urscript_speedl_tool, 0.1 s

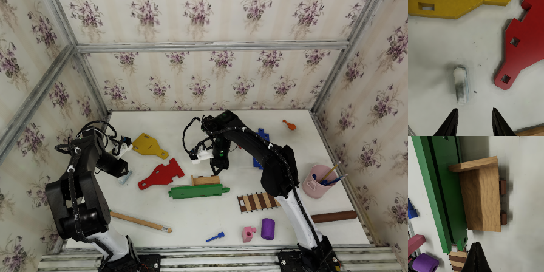R 49 779 462, -13 95 -29, 1 29 96, 0. L -329 772 468, 18 95 26, 89 -4 -46, 40. Camera 875, 0 77 64, 100 0 0

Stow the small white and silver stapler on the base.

speedl(in_tool([0.000, 0.000, 0.000, 0.00, 0.00, 0.00]), a=5) # right
rq_move(254) # right
speedl(in_tool([-0.007, -0.003, 0.032, 0.04, -0.05, -0.02]), a=5) # left
rq_move(144) # left
